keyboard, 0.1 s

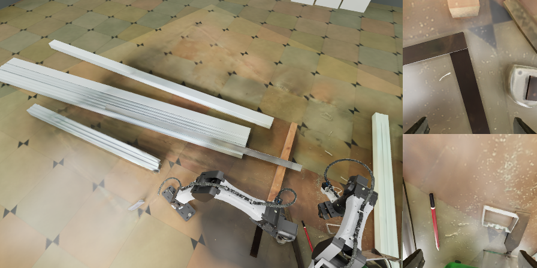R 569 955 264, 6 100 -1, 99 -6 14, 91. L 284 994 243, 22 94 26, 79 -2 -61, 81. Camera 1095, 0 81 59, 100 0 0

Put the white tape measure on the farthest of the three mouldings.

R> d4 s5 e1 L> d8 f3 s8 e1
